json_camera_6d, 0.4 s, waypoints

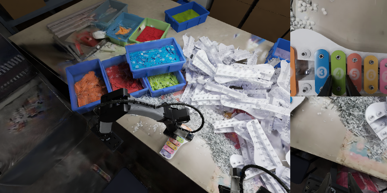R 329 385 559, 10 13 99, 96 24 -13, 29. L 177 229 770, 36 70 61, -59 68 -44, 23. Camera 823, 0 -50 -87
{"right": {"position": [0.329, 0.385, 0.559], "rotation": [0.252, -0.962, 0.100, 0.962, 0.238, -0.133], "gripper": 0.029}, "left": {"position": [0.177, 0.229, 0.770], "rotation": [0.723, 0.209, -0.658, -0.592, 0.678, -0.435], "gripper": 0.023}}

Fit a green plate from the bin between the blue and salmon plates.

{"right": {"position": [0.329, 0.385, 0.560], "rotation": [0.248, -0.963, 0.102, 0.964, 0.234, -0.129], "gripper": 0.028}, "left": {"position": [0.177, 0.229, 0.770], "rotation": [0.724, 0.205, -0.658, -0.588, 0.681, -0.435], "gripper": 0.038}}
